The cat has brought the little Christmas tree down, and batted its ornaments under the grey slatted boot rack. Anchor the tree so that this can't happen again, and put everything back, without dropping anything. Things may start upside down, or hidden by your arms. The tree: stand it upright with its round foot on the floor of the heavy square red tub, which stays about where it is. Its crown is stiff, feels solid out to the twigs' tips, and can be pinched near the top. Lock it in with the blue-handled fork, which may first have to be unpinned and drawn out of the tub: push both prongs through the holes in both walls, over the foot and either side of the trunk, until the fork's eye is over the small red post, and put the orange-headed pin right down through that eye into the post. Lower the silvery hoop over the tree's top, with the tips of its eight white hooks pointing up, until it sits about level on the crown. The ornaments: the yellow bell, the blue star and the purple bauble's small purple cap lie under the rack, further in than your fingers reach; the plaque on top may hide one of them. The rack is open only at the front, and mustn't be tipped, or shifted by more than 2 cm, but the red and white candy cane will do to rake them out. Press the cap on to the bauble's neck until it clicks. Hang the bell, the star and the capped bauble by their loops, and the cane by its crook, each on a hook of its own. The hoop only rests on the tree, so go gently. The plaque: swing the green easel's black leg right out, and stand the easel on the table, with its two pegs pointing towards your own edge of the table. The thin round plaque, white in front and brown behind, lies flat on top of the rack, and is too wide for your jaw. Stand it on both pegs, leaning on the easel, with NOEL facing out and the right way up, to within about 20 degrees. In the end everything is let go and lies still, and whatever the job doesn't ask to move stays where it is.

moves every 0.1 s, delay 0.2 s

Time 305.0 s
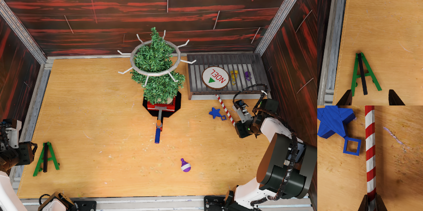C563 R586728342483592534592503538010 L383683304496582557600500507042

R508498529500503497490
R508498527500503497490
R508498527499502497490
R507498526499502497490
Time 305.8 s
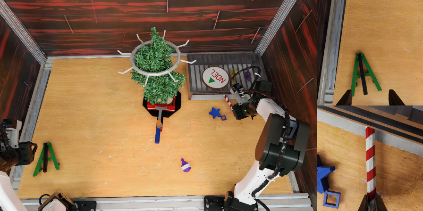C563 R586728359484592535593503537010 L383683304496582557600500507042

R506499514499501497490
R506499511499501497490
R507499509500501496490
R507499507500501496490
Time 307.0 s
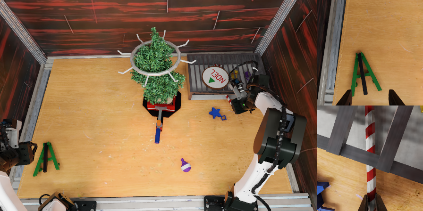C563 R586728365484593534593503537010 L383683304496582557600500507042

R534499502499500496490
R533499501499499497490
R531499501499498497490
R528500499499498497490
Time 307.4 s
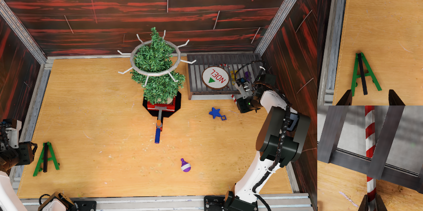C563 R595728366486593533594502534010 L383683304496582557600500507042

R525500497500498497490
R520500493500498498490
R517500490
R514500482500497498490
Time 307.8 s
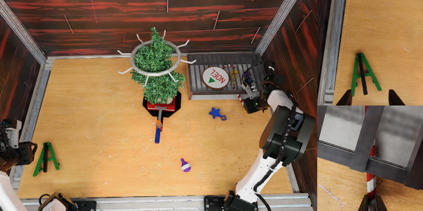C563 R601729365487594533594501534010 L383683304496582557600500507042

R511501473500497499490
R509499465500496498490
R509496459499496497490
R509496457499495497490
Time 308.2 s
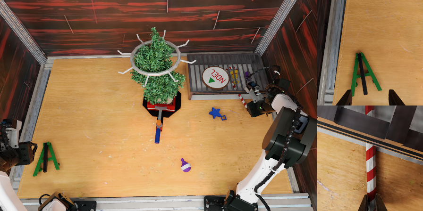C563 R604730360486593534594502535010 L383683304496582557600500507042

R509496459500495497490
R508496459500495497490
R507496459500495497490
R507496459500495497490
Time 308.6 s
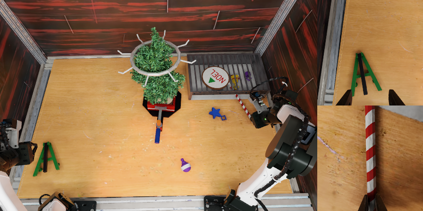C563 R606730347485593533593502537010 L383683304496582557600500507042

R507496459500494497491
R507496459500494497491
R506496459500494497491
R504496459500494497491
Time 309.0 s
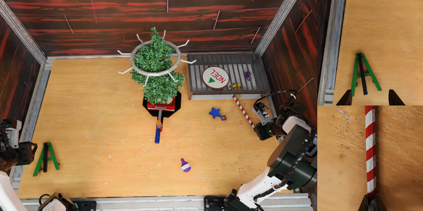C563 R608730333485593533592502539010 L383683304496582557600500507042

R503496458500493498491
R504496460500493498491
R505496462500492498491
R505496466500491499491
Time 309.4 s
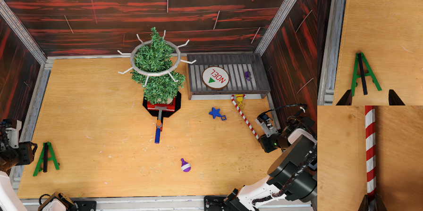C563 R610730322485593532591500541010 L383683304496582557600500507042

R505496470500491499491
R501496475500489499491
R497496479500487499491
R493496484500486500491
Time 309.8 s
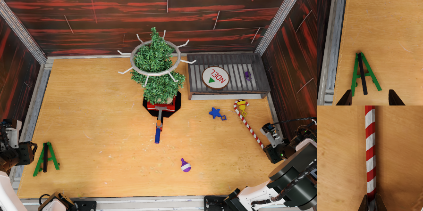C563 R613731312485594532589499545010 L383683304496582557600500507042

R491496487500486500491
R490496490499487501491
R491496491499489501491
R493496492499492501491
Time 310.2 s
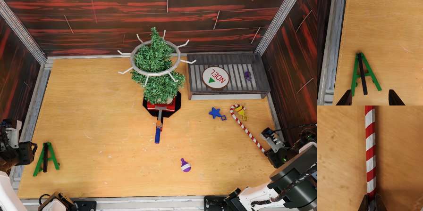C563 R612730309483594530584498554010 L383683304496582557600500507042

R495496494500494501491
R496496495500496501491
R497496495500497501491
R498496497
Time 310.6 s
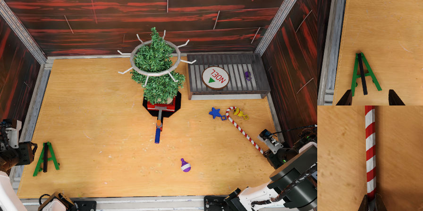C563 R611730308480594529580498560010 L383683304496582557600500507042

R499496499501498502491
R500486499503499504491
R501475500504499505491
R501476499504499504491
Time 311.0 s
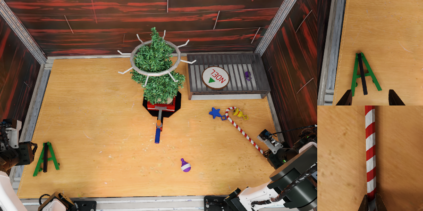C563 R611730308480594529579498561010 L383683304496582557600500507042

R501482500503498502491
R506486501503499499491
R508488501503500498491
R509488501503500497491
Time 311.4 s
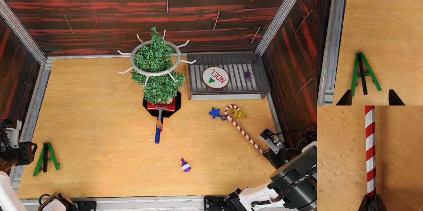C563 R608727308474592530579503562010 L383683304496582557600500507042

R509489501503500497491
R509489500503500497491
R509489500503500497491
R509489500502500497491
R509489501502500497491
R510489501502500497491
R510490500502500497491
R510490501502500497491
R510490501503500497491
R510490501503500497491
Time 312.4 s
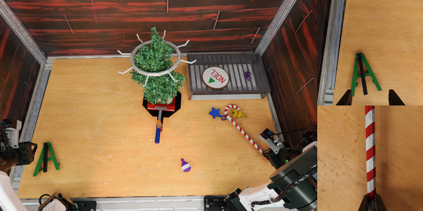C563 R608727308473592530579503562010 L383683304496582557600500507042

R510490501503500497491
R510490501502500497491
R510490500502500497491
R510491501502500496491
R511491501503501496491
R511491502503501496491
R509484502503506496491
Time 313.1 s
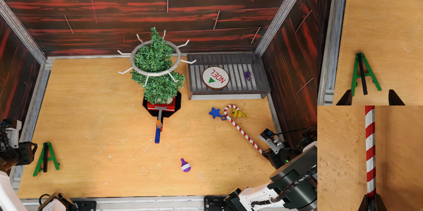C563 R608726308472591530578504562010 L383683304496582557600500507042

R507477502504510497491
R501478502503521497491
R493485501501531499491
R484495500498537502491
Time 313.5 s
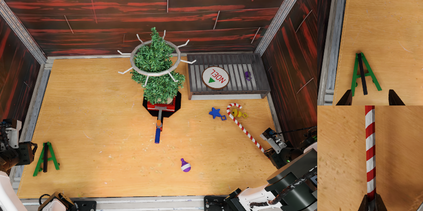C563 R610723308477591533581499558010 L383683304496582557600500507042

R482501499497540504491
R488503501496538502491
R494505501496535501491
R500508502497527500490
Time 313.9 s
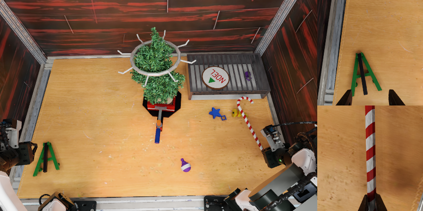C563 R604720308490591540597500526010 L383683304496582557600500507042

R504511503497520500490
R506512503498513499490
R506512503498508498490
R505512502498505498490
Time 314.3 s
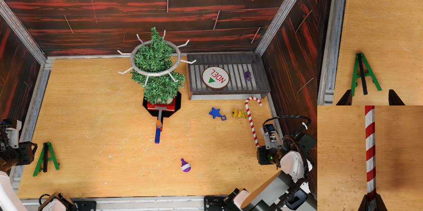C563 R603721309495592539600502507010 L383683304496582557600500507042

R504511501498503498490
R503508500498502498490
R502507500498502498490
R502506499498501498490
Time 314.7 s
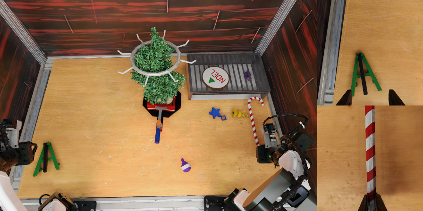C563 R603723310497592540600502503010 L383683304496582557600500507042

R501507498497501498490
R501506497497501499490
R501506496497501499490
R501506496497501499490
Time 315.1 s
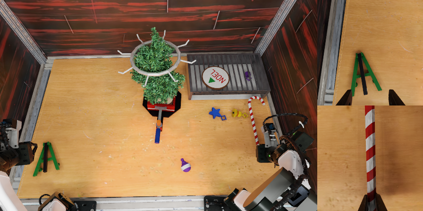C563 R604723310498592540600501503010 L383683304496582557600500507042

R501506496498501499490
R501506496497501499490
R501506496497501499490
R501505497
R501505497
R501505497
R502505497
R502505497
R501504497
R501503498
R501503498
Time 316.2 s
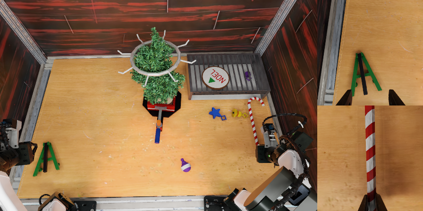C563 R604724310498592539600502502010 L383683304496582557600500507042

R501503498
R501503498
R501503498
R501503498
R500503498
R500502499
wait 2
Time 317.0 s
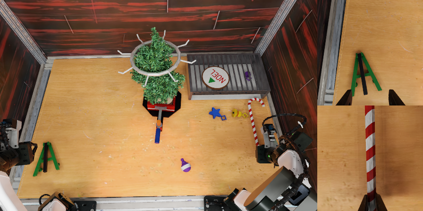C563 R604725309499593538600501502010 L383683304496582557600500507042

hold
R500501506
R501501513501500500490
R503500527502499500490
R507497539503499499490
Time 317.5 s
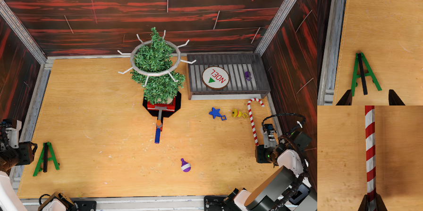C563 R603726310498593537600501502010 L383683304496582557600500507042

R511494549504499498490
R513492553505500497490
R512492552506501497490
R511492551506501498490
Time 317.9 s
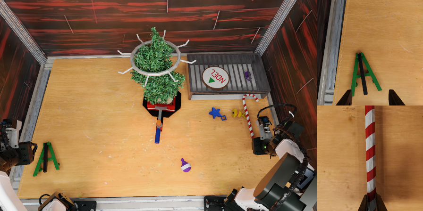C563 R602728320495593536600503506010 L383683304496582557600500507042

R511490551506501498490
R512488551506500498490
R511488547506500498490
R510490542505500498490
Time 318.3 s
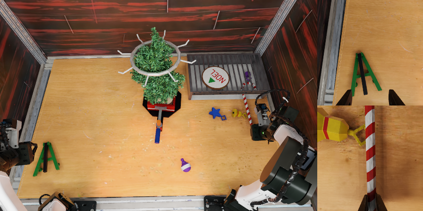C563 R604727335495592539600502507010 L383683304496582557600500507042

R509492536503500499490
R508493534
R508494529502500499490
R506495525
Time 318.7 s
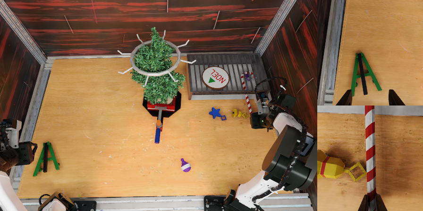C563 R606726348495590542600501509010 L383683304496582557600500507042

R505496519500499500490
R505496517
R504495514
R503496511
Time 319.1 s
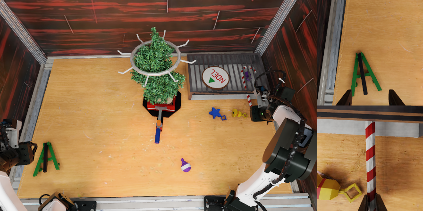C563 R607725355495590543600501510010 L383683304496582557600500507042

R502496508
R503497507
R503496505
R503496505
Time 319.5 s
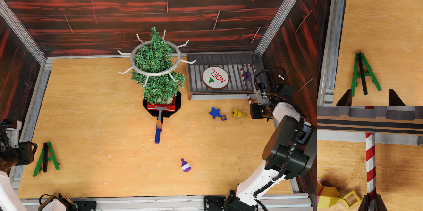C563 R607725357495590543599501510010 L383683304496582557600500507042

R503502505497500499490
R503508505494500498490
R503510505493500498490
R502509502493500498490
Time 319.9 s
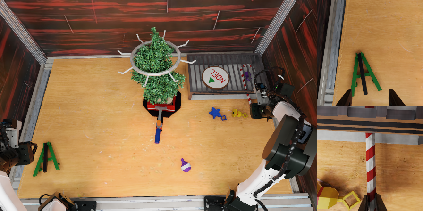C563 R607726358495591541599501510010 L383683304496582557600500507042

R503503501495500499490
R504499502
R504497498
R504497493
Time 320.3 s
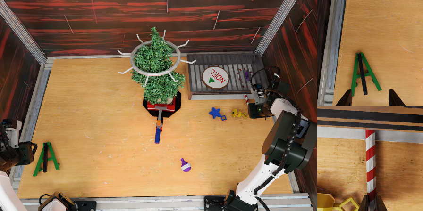C563 R607730358495593535599501511010 L383683304496582557600500507042

R504498481
R503498471
R503496462
R504496458
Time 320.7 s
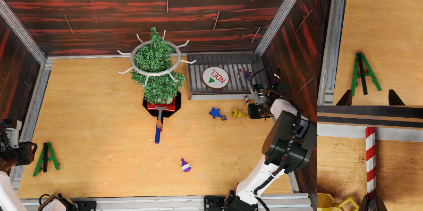C563 R607730356496593536599501510010 L383683304496582557600500507042

R503496460
R502497461
R502497461
R502497461
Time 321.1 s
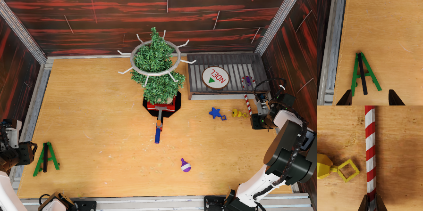C563 R607730344496594535600501509010 L383683304496582557600500507042

R501496461
R501496462
R500496462
R500496463500497500490
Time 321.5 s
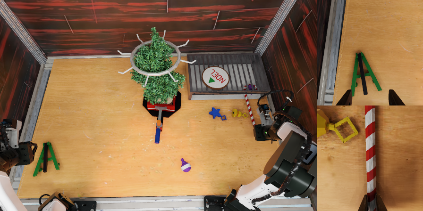C563 R608731331496594534600501508010 L383683304496582557600500507042

R499496463
R499496463500497500490
R499496465501498500490
R499496466
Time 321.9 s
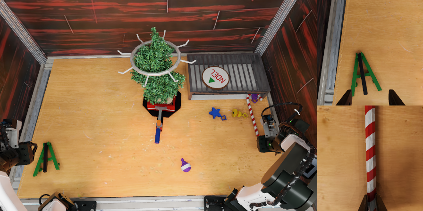C563 R610730319498594534600500507010 L383683304496582557600500507042

R498496471
R498496475501497500490
R497496480502497500490
R497496483502497501490
